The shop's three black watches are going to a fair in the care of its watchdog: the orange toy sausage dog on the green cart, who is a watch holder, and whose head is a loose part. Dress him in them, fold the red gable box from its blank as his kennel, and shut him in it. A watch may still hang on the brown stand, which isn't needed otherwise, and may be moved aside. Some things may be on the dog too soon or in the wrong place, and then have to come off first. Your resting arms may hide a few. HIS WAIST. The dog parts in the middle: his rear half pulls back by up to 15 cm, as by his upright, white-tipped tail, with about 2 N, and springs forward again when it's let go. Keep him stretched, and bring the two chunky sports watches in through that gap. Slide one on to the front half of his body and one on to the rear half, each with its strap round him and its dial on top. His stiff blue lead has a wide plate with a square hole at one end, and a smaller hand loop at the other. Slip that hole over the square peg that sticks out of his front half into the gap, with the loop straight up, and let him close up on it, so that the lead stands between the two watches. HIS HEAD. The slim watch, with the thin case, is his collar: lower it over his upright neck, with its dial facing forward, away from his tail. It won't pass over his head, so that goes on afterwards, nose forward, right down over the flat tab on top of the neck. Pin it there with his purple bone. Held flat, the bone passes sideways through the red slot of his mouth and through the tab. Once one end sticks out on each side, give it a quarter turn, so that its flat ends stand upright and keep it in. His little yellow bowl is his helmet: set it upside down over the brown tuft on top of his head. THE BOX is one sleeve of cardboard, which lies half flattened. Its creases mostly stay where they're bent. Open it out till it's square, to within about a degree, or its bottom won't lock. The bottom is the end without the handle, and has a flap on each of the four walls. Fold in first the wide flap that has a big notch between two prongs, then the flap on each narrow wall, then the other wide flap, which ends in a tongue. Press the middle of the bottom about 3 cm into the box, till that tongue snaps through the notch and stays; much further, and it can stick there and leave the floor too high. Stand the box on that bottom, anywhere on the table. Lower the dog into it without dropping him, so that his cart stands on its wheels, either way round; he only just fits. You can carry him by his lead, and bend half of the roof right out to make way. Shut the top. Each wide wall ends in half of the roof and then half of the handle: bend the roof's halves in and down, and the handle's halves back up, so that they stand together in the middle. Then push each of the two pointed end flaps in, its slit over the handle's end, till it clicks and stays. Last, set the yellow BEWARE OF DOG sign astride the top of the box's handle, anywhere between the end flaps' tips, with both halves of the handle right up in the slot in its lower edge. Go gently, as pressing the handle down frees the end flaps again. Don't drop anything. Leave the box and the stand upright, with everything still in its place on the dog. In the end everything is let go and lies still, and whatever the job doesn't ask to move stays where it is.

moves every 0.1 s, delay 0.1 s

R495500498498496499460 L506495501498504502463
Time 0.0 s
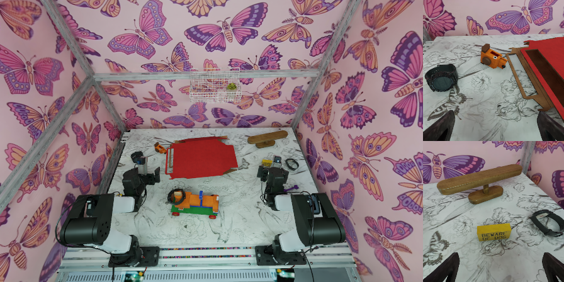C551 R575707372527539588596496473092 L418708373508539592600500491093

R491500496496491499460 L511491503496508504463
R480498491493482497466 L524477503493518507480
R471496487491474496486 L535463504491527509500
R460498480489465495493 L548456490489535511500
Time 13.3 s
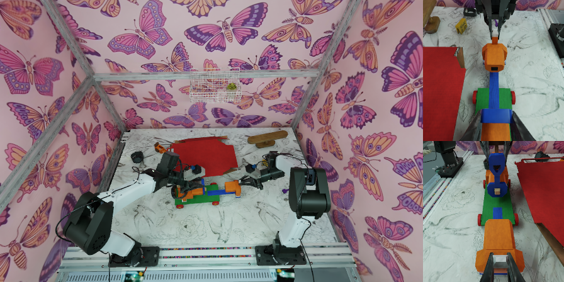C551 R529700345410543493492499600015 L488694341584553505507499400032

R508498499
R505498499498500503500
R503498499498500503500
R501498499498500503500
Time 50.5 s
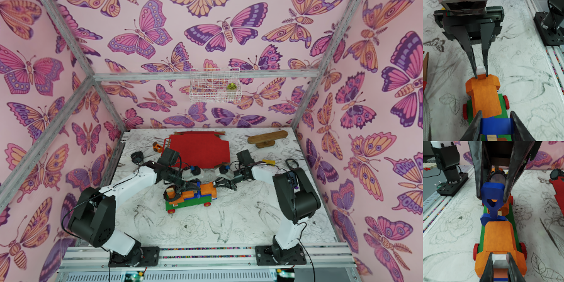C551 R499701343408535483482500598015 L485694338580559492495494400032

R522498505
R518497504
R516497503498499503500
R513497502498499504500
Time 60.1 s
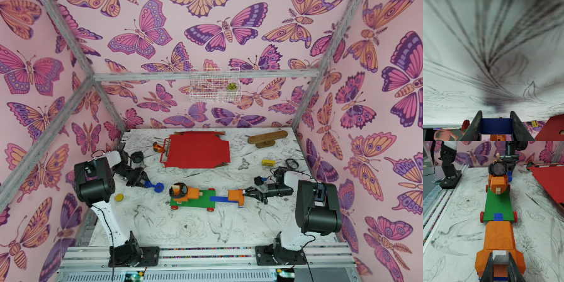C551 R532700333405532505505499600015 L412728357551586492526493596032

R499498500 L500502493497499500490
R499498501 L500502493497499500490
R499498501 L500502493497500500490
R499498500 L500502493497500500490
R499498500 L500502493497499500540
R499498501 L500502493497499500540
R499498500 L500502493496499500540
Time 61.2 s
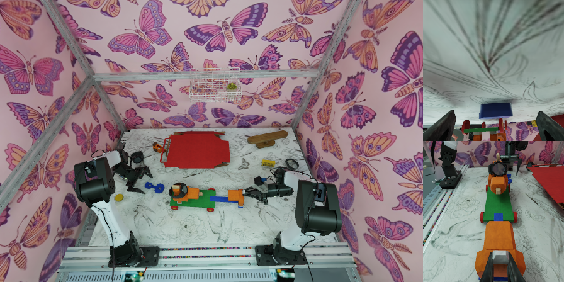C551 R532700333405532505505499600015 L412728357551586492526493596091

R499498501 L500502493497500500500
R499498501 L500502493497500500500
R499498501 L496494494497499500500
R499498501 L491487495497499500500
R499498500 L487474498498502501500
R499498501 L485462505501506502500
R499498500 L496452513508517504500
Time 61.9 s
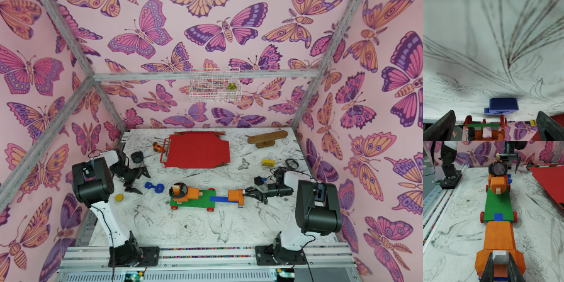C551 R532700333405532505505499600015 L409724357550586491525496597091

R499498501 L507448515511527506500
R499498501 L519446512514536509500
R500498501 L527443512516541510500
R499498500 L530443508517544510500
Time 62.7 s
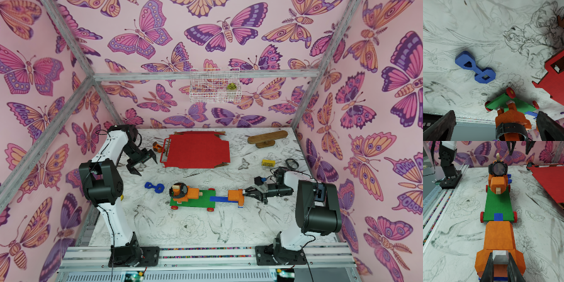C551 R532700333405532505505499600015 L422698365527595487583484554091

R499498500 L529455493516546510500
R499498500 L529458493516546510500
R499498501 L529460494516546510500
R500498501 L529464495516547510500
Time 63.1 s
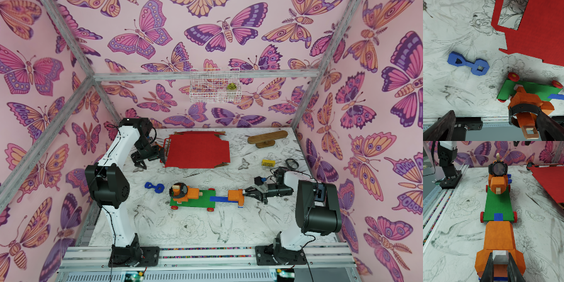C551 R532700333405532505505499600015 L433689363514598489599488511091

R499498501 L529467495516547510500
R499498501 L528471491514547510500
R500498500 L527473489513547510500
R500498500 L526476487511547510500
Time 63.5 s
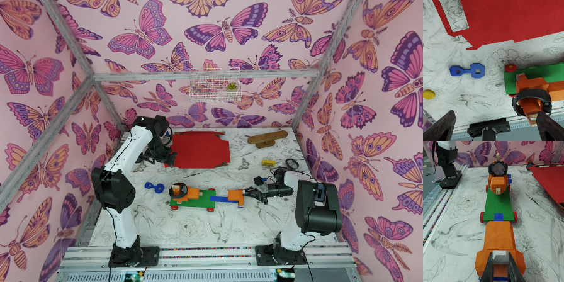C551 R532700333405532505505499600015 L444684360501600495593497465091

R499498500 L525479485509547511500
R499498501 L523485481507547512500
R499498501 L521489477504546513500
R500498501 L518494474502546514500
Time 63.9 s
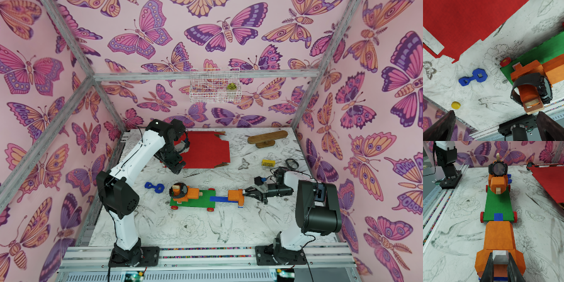C551 R532700333405532505505499600015 L453683353489599500567508427091

R500498501 L516496475501546514500
R499498501 L515501475500546514500
R499498501 L515503478500546513500
R499498501 L516506480501544512500
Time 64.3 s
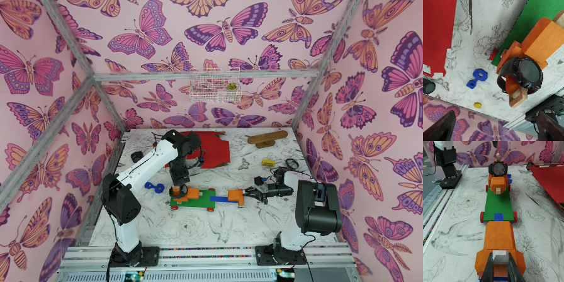C551 R532700333405532505505499600015 L458686343474596503527510404091

R499498501 L517509483502543511500
R499498501 L515508487503539509500
R499498500 L514507491503534507500
R500498501 L511502496504527504500
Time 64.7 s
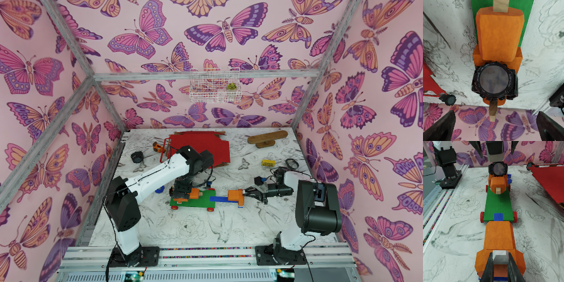C551 R532700333405532505505499600015 L462693335463592510486506401091

R500498501 L510499499504521502500
R500498501 L508494503504514499500
R499498501 L507491504505509498500
R499498501 L506490504505506497500
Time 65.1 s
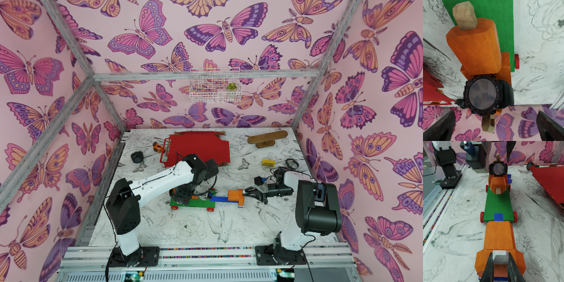C551 R532700333405532505505499600015 L463695334460591516472504404091

R500498501 L505490503504504497500
R500498501 L504490503504503496500
R499498501 L504491503504503496500
R499498500 L505491502504503496500
R500498501 L505490502504503496500
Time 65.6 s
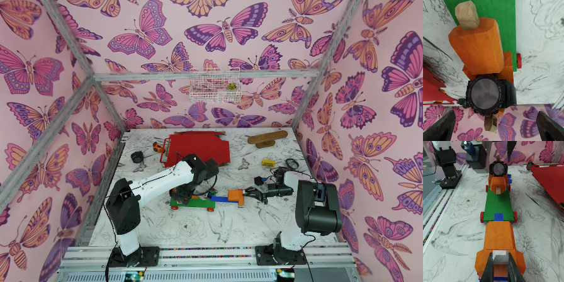C551 R532700333405532505505499600015 L463695334460590516471505404091

R500498501 L505490502504503496500
R500498501 L504490502504503496500
R499498501 L504490502504503496500
R499498501 L504490502504503496500
R500498501 L504490502504503496500
R500498501 L504490502503503497500
R499498501 L504491502503503497500
R499498501 L504495501502502498500
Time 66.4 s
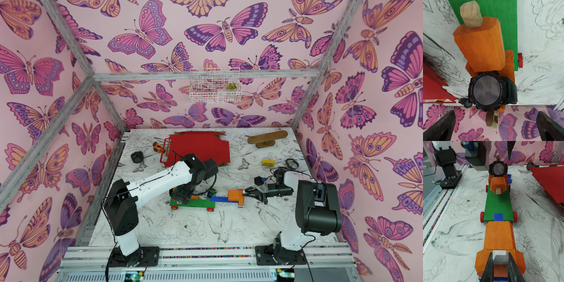C551 R532700333405532505505499600015 L463693335462591518470507405091

R499498501 L504497501
R500498501 L504497501
R500498501 L503497501
R500498501 L503497501
R500498501 L503497501
R500498501 L503497501
R500498501 L503497501
R500498501 L503497501
L502498501
L501498501
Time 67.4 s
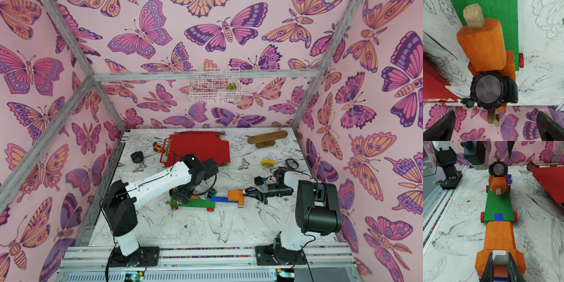C551 R532700333405532505505500600015 L464693335463591520469508405091

L501498501
hold
hold
hold
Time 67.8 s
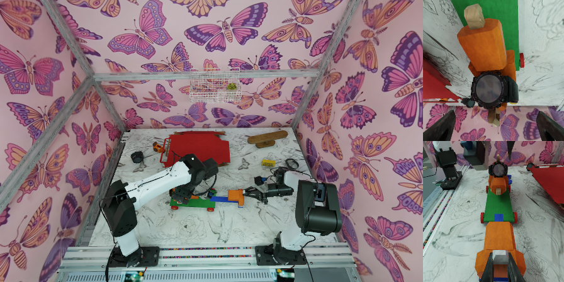C551 R532699333405531505505500600015 L464693335464591520469508405091

L496505502499502501500
L492511503498504502500
L488517504497505503500
L488519504497505503500
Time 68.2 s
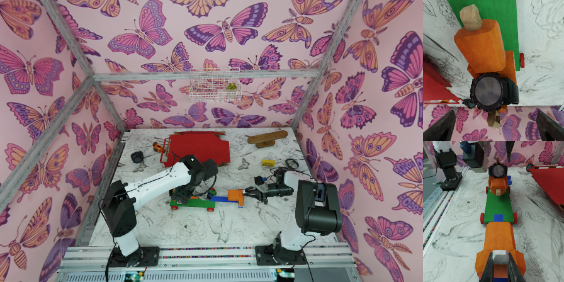C551 R532699333405531505506500600015 L463695334463591520465506407091

L491514505499503502500
L493512506
L495511505
L494511505
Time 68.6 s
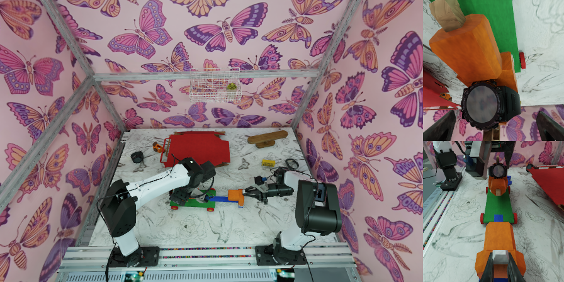C551 R532699333405531505506500600015 L461699335462590520462505408091

L495509505
L495509504
L495509504
L493511503
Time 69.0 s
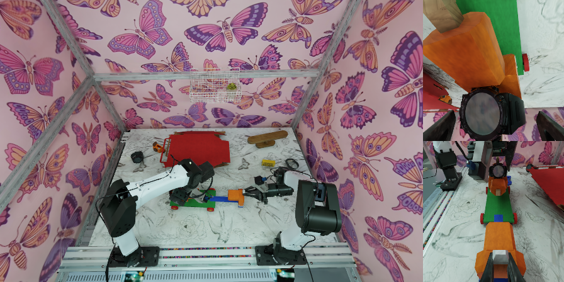C551 R532699333405531505506500600015 L460702336462590521462505408091

L494509503
L495506503
L497503502
L497502502
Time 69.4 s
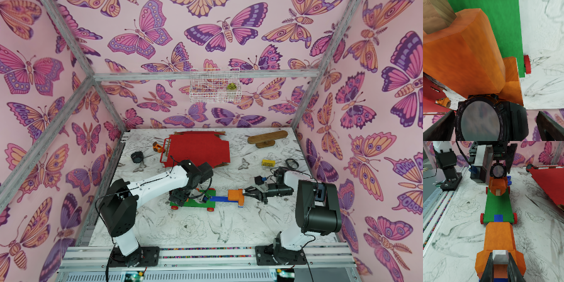C551 R532699333405531505506500600015 L459703337462590521461505408091

L496502501
L496502501
L496502501
L496502501
L496502501
L496502501
L496502501
L496502501
L496502500
L497502499
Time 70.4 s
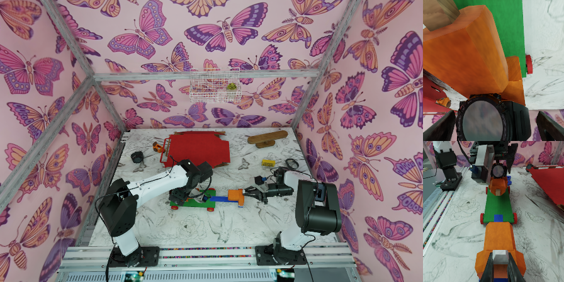C551 R532699333405531505506500600015 L459704337462590520462505408091

L499501499
hold
hold
L498501500499500500460
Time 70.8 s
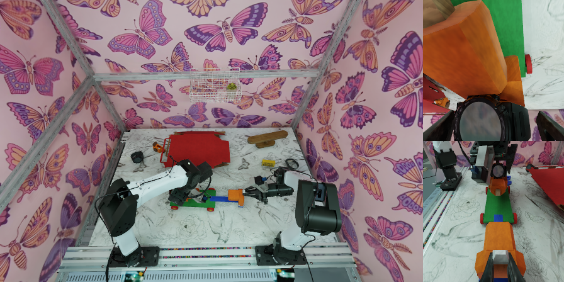C551 R532699333405531506506500600015 L458704337462590520462505408091

L496502501500500500460
L496502501500500500460
L496501500499500500460
L497501500499500500460
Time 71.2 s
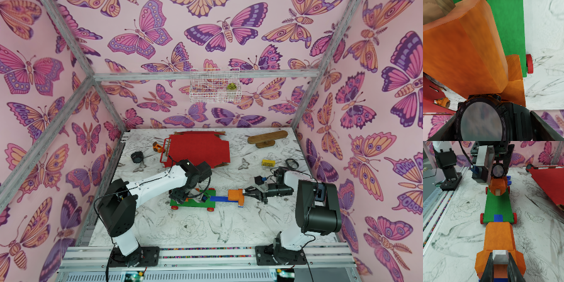C551 R532699333405531506506500600015 L458704337463590521462505408073

L497501500499499501460
L497497499499499503490
L497493499499499506490
L497488499499499507490
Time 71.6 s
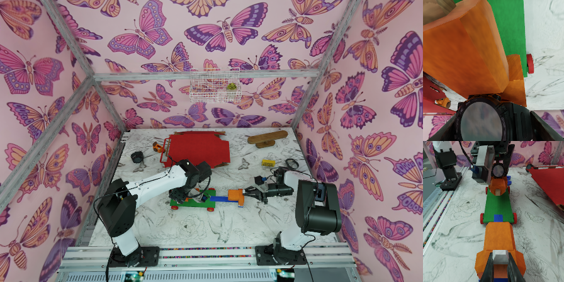C551 R532699333405531506506500600015 L458704337463590521462505408073

L497484499500499508490
L497483498499499508490
L496482497498499507490
L496481497498499505490
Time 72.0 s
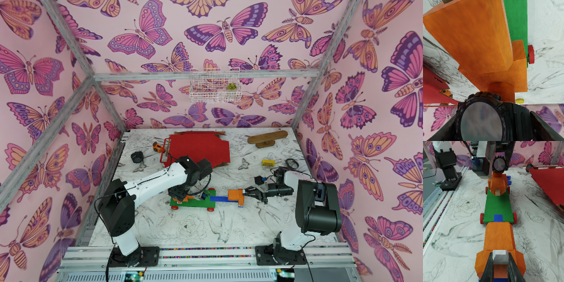C551 R532699333405531506506500600015 L458697338460589522463506407073

L497480496498500503490
L498476496497500498490
L499469496497500492490
L500465496497500485490
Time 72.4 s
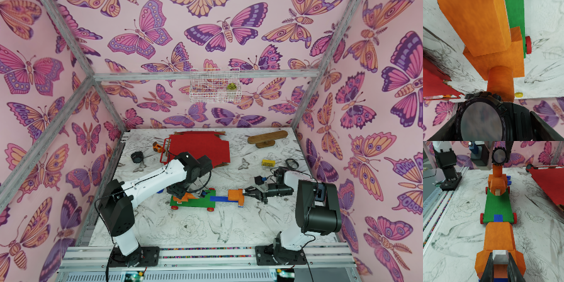C551 R532699333405531506506500600015 L458691338461589521462505408073

L499463495497500481490
L500469494497501482490
L503478494496502485490
L506489494496503491490
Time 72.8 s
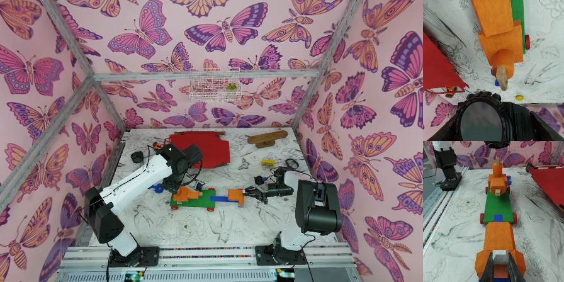C551 R532699333405531506506500600015 L456681339476595522465513407073

L507496496496502494490
L507498497497501496490
L506497498498501497490
L505497499498500497490
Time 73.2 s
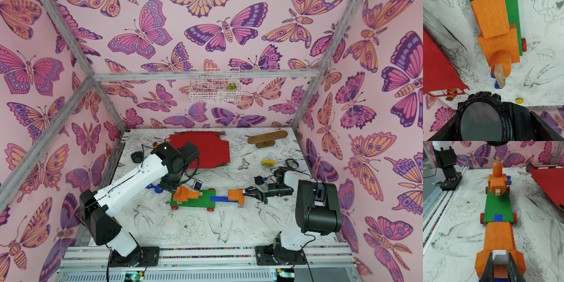C551 R532699333405531506506500600015 L456680338479596520464511407073

L505497499
L505498499
L505498500
L505498500
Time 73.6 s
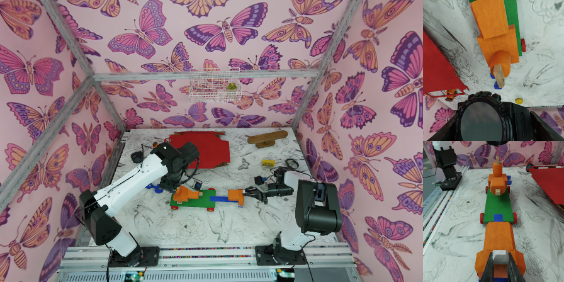C551 R532699333405531505506500600015 L456680338479596519464511407073

L505498500
L505498500
L504498500
L504499500
L502501500
L502501500
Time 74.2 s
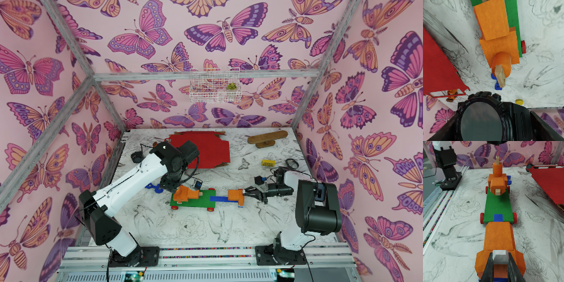C551 R532699333405531505506500600015 L457679338481596519464512407073

L502501500
L502501500
L502502500
L502502500
L502502500
L502502500
L502502500
L502502500
L501501500
hold
L507495499501500496490
L514489496503498491490
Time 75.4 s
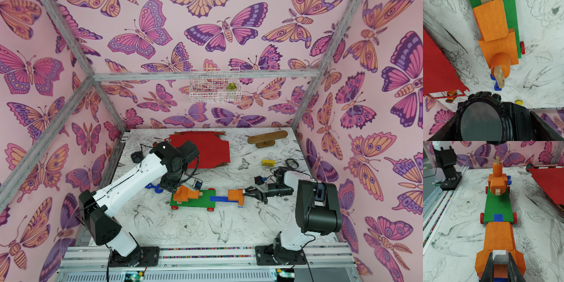C551 R532699333405531505506500600015 L457679337482597519464511407073

L535489497506496480490
L552491498508494470490
L573499501509493460490
L585509503507493455490
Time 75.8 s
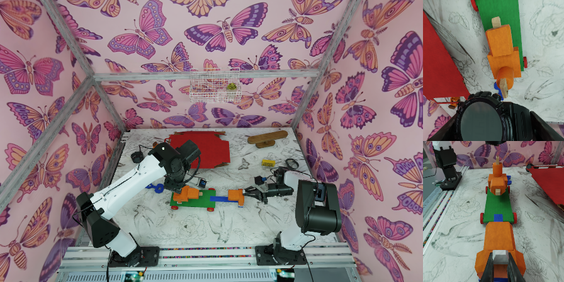C551 R532699333405531505506500600015 L468678336501597523471522407073

L594514504504494451490
L600513505503496448490
L593517503503498448490
L586520501503500448490
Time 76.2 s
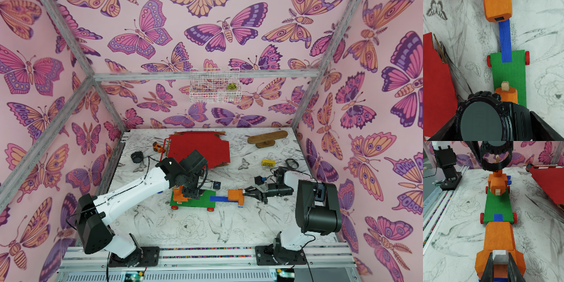C551 R532699333405531505506500600015 L490691334536591522485528405073

L566524502504501458490
L551522506506501466490
L541515509507501475490
L533516509506501482490
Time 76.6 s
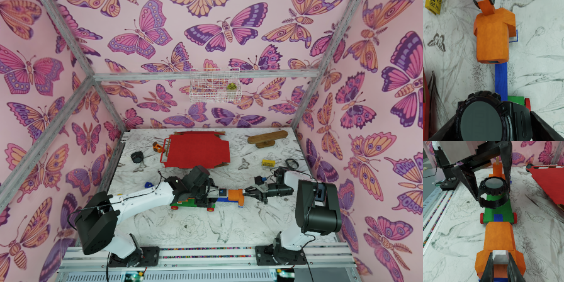C551 R532699333405531505506500600015 L502706332558579521493530405073

L530509507505501486490
L528505505505501489490
L523498503504500490490
L517495501503500492490
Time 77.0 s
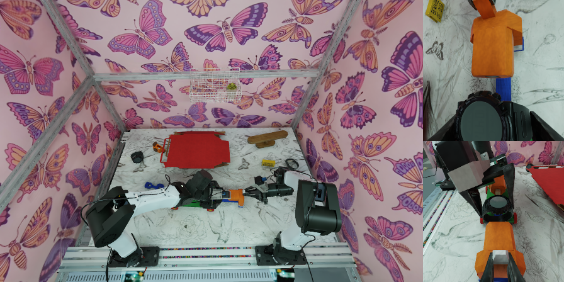C551 R532699333405531505506500600015 L507711333563575522494533406073

L511494502503500493490
L508495502502500494490
L507496501502500495490
L507497500502500495490
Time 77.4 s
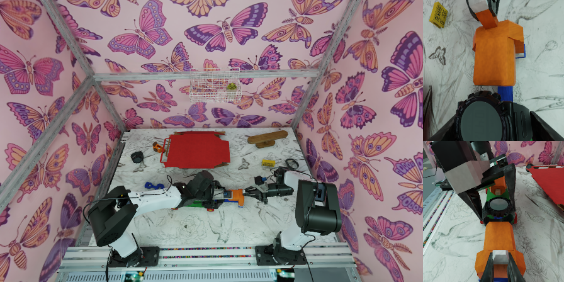C551 R532699333405531505506500600015 L509710334564573523495534406073

L507497500501500496490
L506497500501500496490
L506497500501500496490
L506497500501500496490
L506497500501500496490
L506497500501500496490
L506497500501500496490
L506498500501500496490
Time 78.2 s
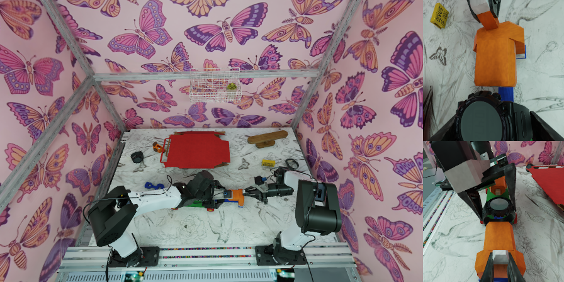C551 R532699333405531505506500600015 L509710334565572524496535406073

L505499499501500497490
L503500499
L502500499
hold
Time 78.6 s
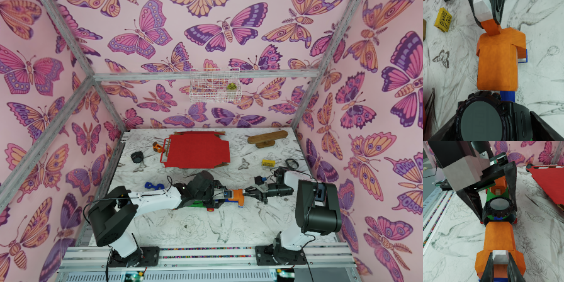C551 R532699333405531505506500600015 L510709334567571524497535407073

hold
hold
hold
hold
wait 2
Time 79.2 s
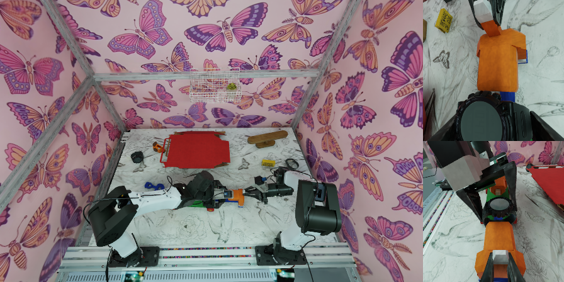C551 R532699333405531505506500600015 L510709334567570524497536407073

hold
L500499499500499500490
L501497499501497500490
L501495499501496500490
L500493502502495501490
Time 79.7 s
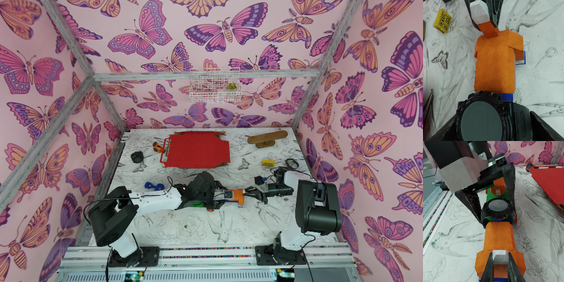C551 R532699333405531505506500600015 L511709333567570524497535406073

L499493504503495501490
L498493506503496500490
L501492505503497500490
L504492505502497500490
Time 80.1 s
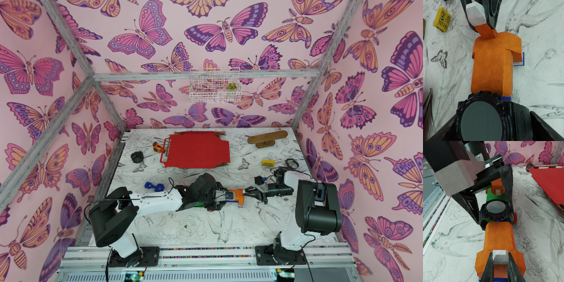C551 R532699333405531505506500600015 L511710332566571526499535406073

L507492505502497500490
L507492505502498500490
L509491507503498500490
L509492507502498500490
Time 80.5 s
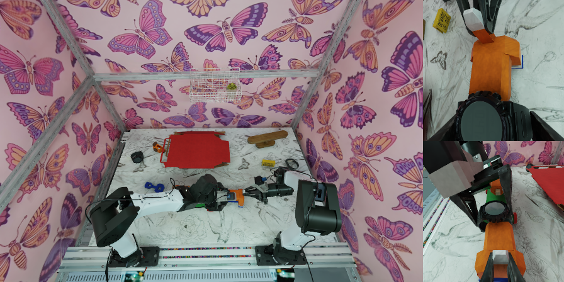C551 R532699333405531505506500600015 L513709332566571526499535406073

L510492506502498500490
L510493506502498500490
L509493506502497500490
L510493506502497500490
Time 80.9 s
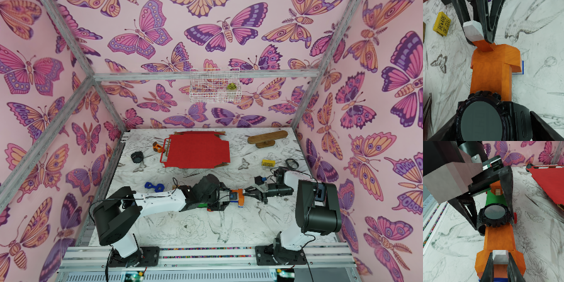C551 R532699333405531505506500600015 L515709332566571526499535407073

L511493506502498500490
L511492505
L510493505
L510493505
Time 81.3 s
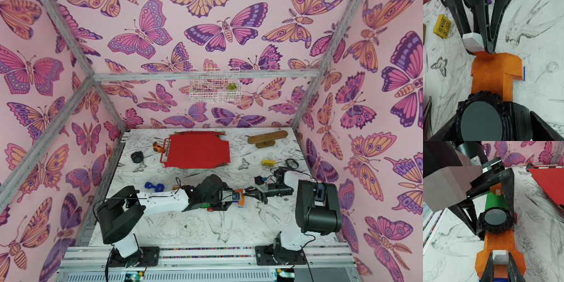C551 R532699333405531505506500600015 L518709332566570526499536407073

L510493505
L510493505
L509495505
L508498505
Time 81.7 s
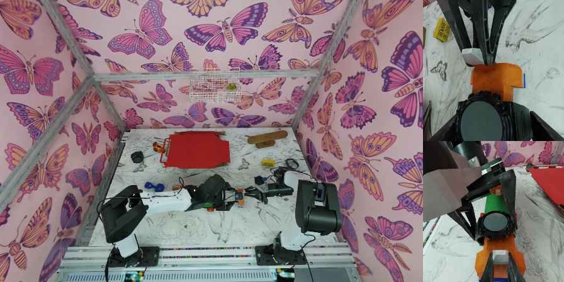C551 R532699333405531505506500600015 L521709332566570526499536407073

L506498505
L505497504
L504495504
L503495504
